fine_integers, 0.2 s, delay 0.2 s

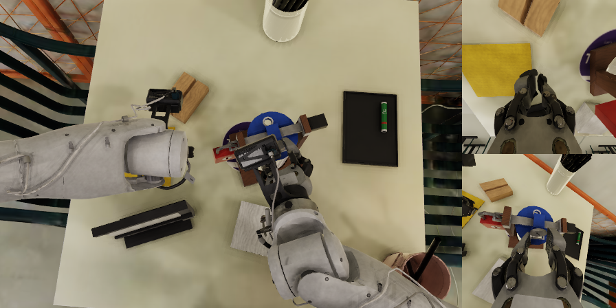R 403 -97 174, 83 16 -54, 37 -87 32, 31. L 421 114 42, 26 0 -96, 2 -100 0, 0. Camera 215 -20 915, 23 2 -97, 7 -100 0
40318,-9728,17378,25641,7541,14592,3118,42071,11447,4178,-31124,-318,-4156,0

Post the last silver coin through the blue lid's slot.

40177,-9805,16950,25624,7545,14585,0,42071,11451,4179,-31121,-315,-4164,0
